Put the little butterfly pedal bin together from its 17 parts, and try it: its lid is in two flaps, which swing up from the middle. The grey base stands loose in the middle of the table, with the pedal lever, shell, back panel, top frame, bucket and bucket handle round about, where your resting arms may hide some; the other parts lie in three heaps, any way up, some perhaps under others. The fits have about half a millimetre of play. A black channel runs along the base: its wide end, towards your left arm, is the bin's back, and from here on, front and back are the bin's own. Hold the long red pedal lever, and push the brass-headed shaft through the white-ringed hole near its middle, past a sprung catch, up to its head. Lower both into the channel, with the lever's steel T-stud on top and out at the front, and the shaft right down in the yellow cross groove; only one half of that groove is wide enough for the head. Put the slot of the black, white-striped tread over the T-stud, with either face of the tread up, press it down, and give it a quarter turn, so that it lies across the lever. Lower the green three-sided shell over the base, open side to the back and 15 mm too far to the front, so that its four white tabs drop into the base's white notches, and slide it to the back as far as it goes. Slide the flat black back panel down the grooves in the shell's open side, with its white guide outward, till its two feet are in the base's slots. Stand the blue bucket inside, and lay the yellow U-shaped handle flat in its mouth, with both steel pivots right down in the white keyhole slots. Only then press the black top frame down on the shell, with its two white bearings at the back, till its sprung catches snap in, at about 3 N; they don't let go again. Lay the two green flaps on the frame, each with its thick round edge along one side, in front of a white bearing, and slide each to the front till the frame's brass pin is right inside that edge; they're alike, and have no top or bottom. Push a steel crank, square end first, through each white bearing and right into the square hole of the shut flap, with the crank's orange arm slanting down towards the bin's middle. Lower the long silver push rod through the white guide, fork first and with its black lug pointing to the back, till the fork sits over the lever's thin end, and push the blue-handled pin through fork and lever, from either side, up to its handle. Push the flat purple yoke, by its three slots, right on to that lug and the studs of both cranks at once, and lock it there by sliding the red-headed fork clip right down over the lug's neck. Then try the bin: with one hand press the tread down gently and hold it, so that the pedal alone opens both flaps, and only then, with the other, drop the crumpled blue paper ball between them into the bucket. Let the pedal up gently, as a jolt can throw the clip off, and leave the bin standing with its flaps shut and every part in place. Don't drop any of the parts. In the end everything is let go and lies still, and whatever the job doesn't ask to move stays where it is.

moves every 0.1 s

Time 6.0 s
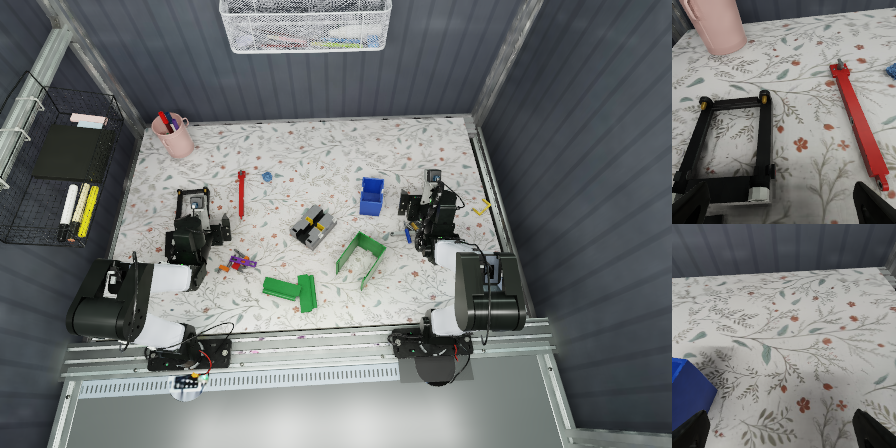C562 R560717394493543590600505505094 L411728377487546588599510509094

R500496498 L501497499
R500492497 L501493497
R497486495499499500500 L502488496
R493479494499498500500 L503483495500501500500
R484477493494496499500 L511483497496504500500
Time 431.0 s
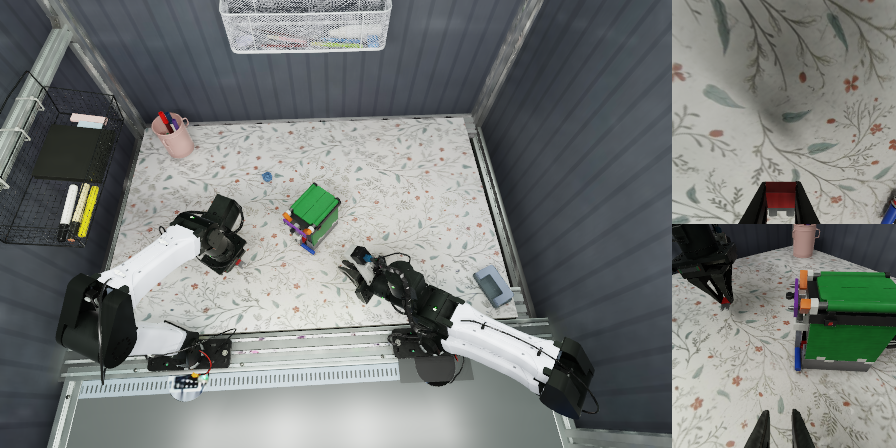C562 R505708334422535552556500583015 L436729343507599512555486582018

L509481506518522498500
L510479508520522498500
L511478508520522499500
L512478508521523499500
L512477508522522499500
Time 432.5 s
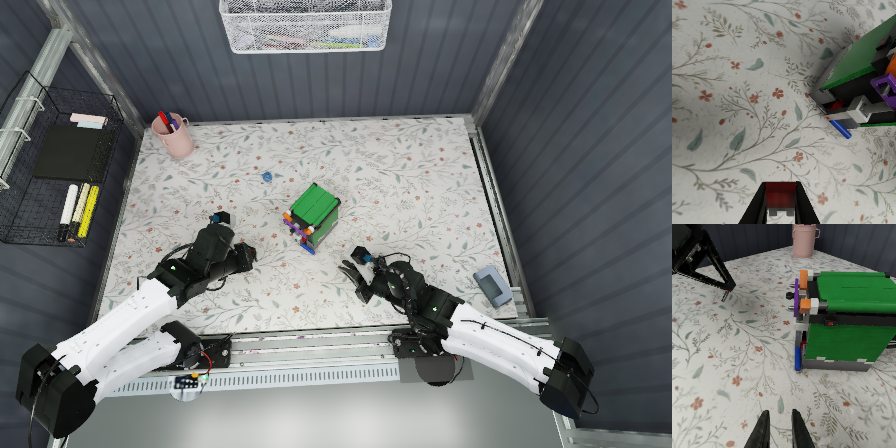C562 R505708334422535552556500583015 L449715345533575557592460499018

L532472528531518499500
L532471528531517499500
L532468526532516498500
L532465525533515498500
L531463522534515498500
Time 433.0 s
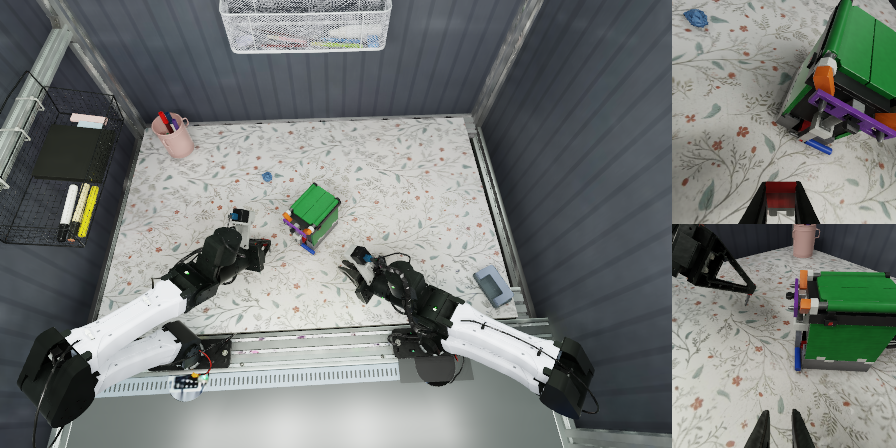C562 R505708334422535552556500583015 L458713351543560567590468471018

L530461520534514497500
L528458516535513497500
L527456513535512497500
L526454510536512497500
L523452508536511496500
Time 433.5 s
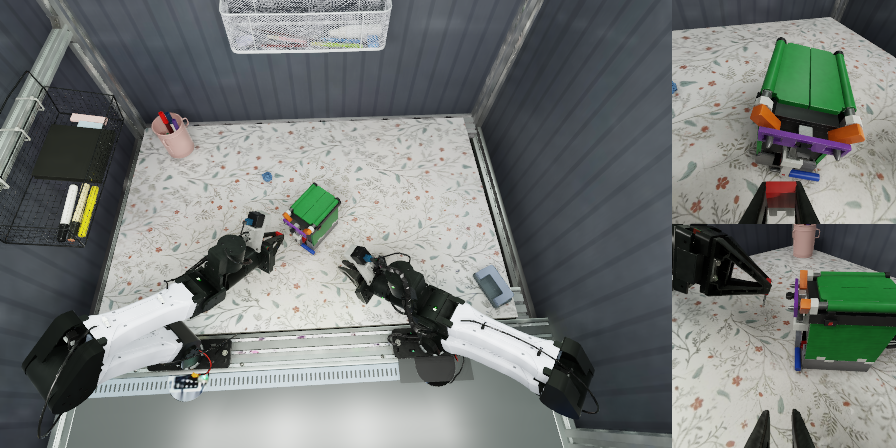C562 R505708334422535552556500583015 L467709353553541574584484448018

L520454506534509496500
L518455505532508495500
L515460507525505494500
L511466508519503494500
L510471509515502494500
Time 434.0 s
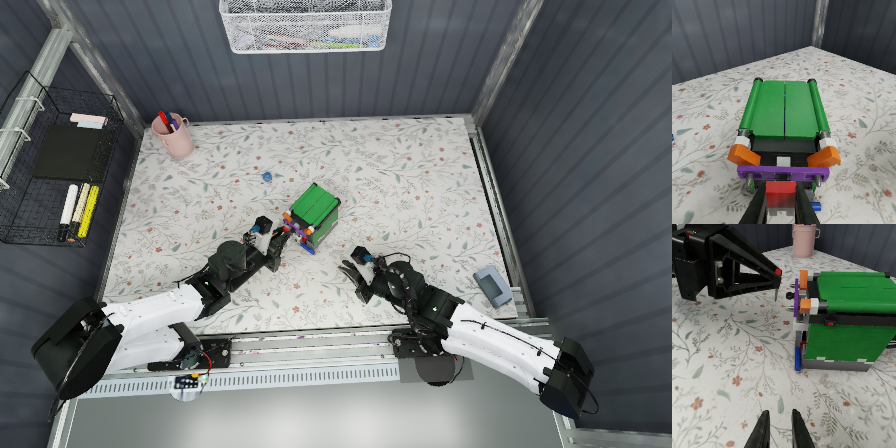C562 R505708334422535552556500583015 L472705355559526577580498440018

L509475509512501494500
L508477507510501494500
L506475505510501494500
L505473504510501494500
L504474503509501494500
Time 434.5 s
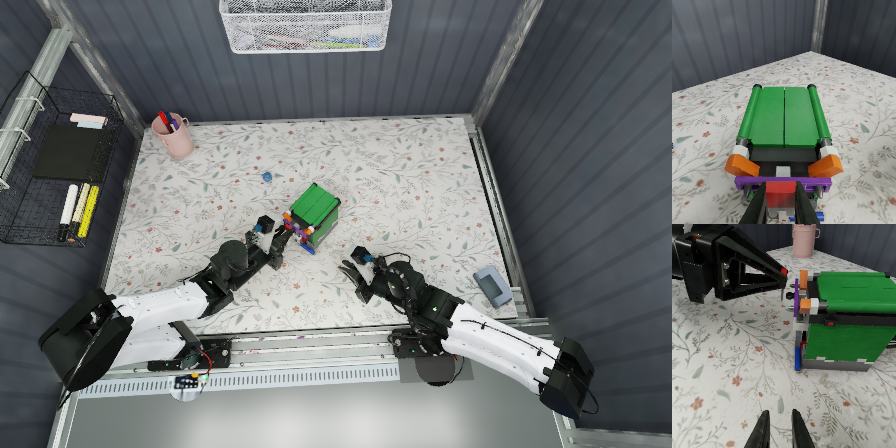C562 R505708334422535552556500583015 L473705356559523577580499440018

L504476503508501495500
L504477503508501495500
L504479503507501495500
L503482502506501496500
L503487502504501497500
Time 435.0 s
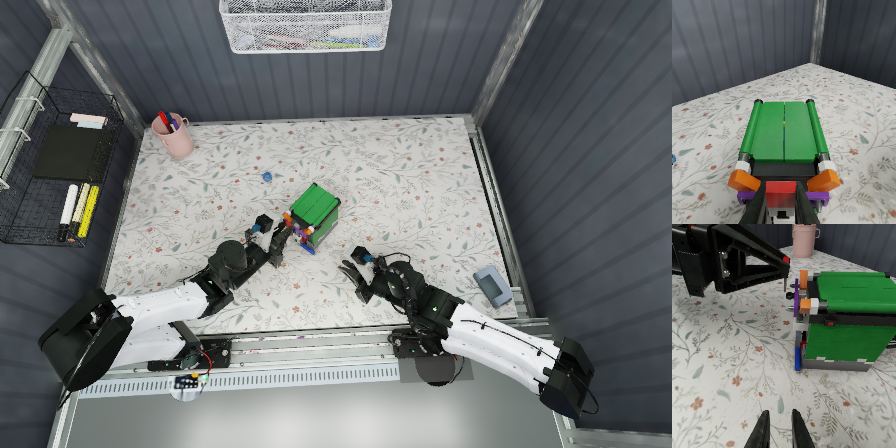C562 R505708334422535552556500583015 L473701357560517578579500439018

L502491501502501498500
L501494501
L501497501
hold
hold
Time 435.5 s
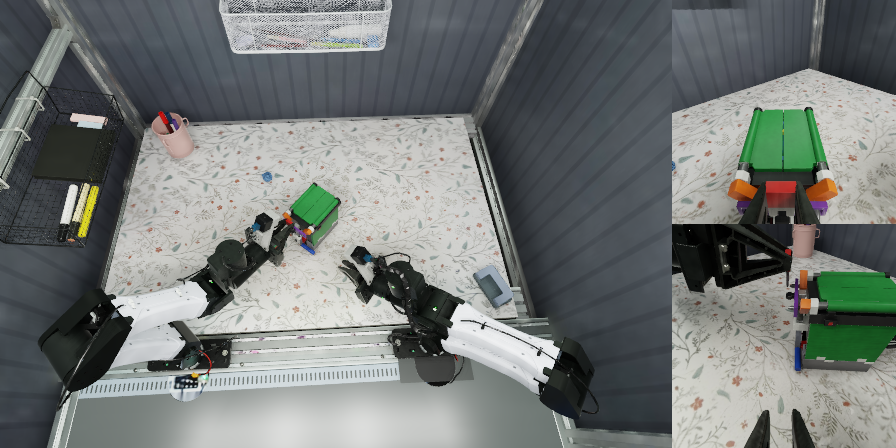C562 R505708334422535552556500583015 L474699357560515578579500439018

hold
hold
hold
hold
L499503501
L498505503500499500500
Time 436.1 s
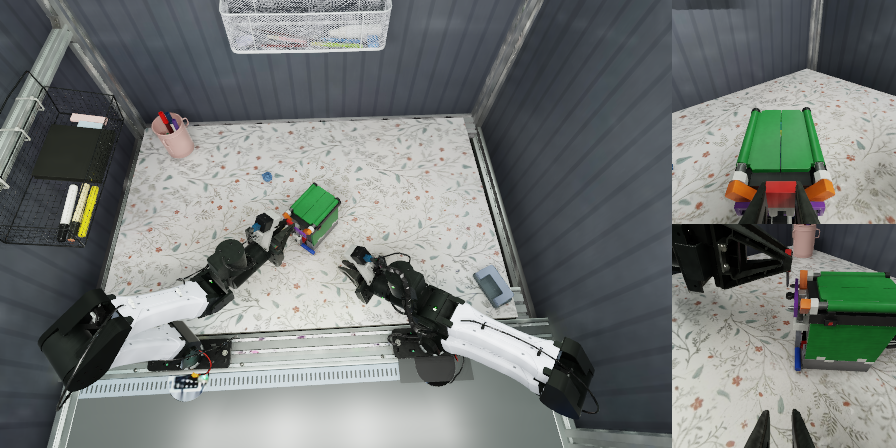C562 R505708334422535552556500583015 L474699357561515578579500438018

L498507504
L499510504
L499511503
L499510503
L499509503
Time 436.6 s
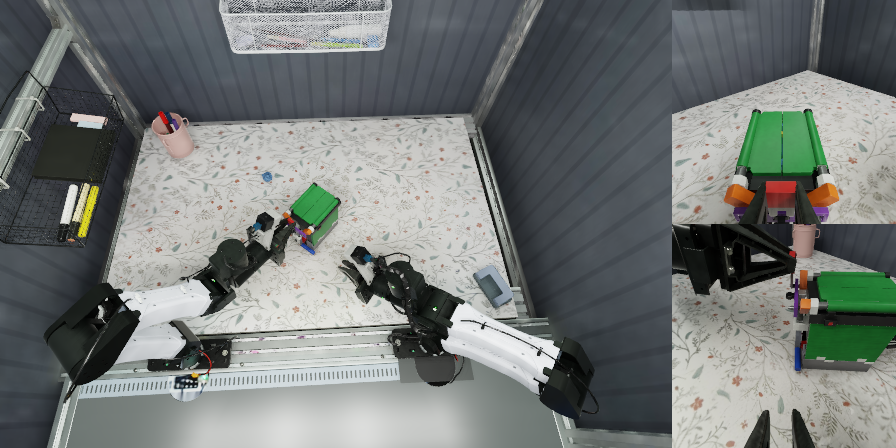C562 R505708334422535552556500583015 L475700358561514578579500438018

L499510503
L499510502
L498508501
L498507501
L498507501
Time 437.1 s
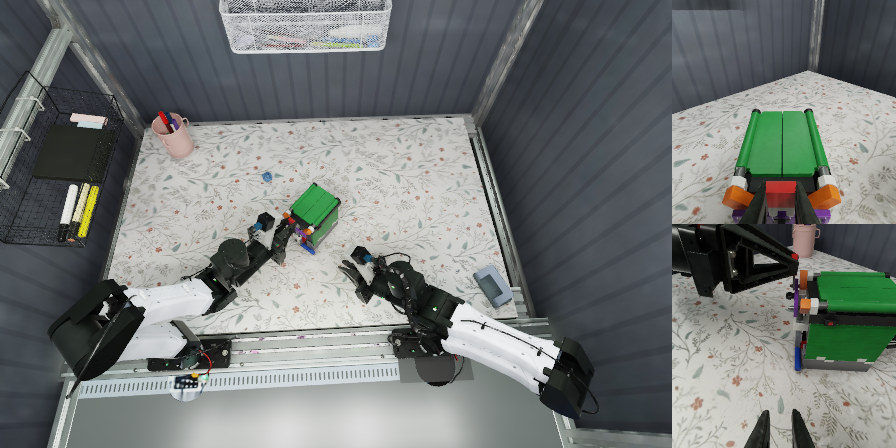C562 R505708334422535552556500583015 L475700359561514578579500438018

L498508501
L498507500
L498506499
L498505499
L498505499
